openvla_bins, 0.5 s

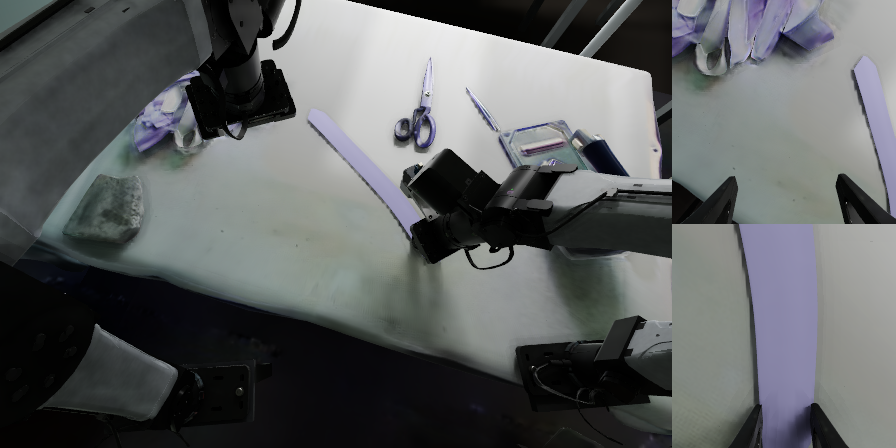R 160 26 587, -15 18 97, 88 -42 21, 36. L -128 -150 478, -16 7 98, 94 -30 17, 76. Camera 564, 4 -36 -93

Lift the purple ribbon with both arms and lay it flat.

128 128 128 128 128 128 0 199 103 203 123 116 84 165
